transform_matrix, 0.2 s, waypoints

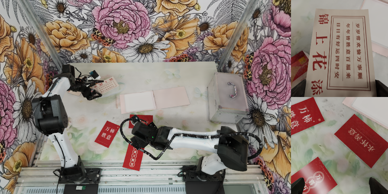R 180 0 104, 46 34 -82, 62 -78 2, 95. L 455 260 117, 31 -61 -73, -85 -52 7, 90. Camera -150 -13 966, 54 -1 -84, -2 -100 0
right matrix: 0.637 0.622 0.455 0.180 0.519 -0.783 0.343 0.000 0.570 0.018 -0.822 0.104; gripper: 0.095
left matrix: 0.418 -0.854 0.310 0.455 -0.605 -0.516 -0.607 0.260 0.678 0.066 -0.732 0.117; gripper: 0.090

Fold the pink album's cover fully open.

right matrix: 0.739 0.431 0.518 0.159 0.373 -0.902 0.218 0.006 0.561 0.032 -0.827 0.098
left matrix: 0.492 -0.755 0.434 0.470 -0.556 -0.656 -0.510 0.304 0.670 0.010 -0.742 0.130; gripper: 0.087
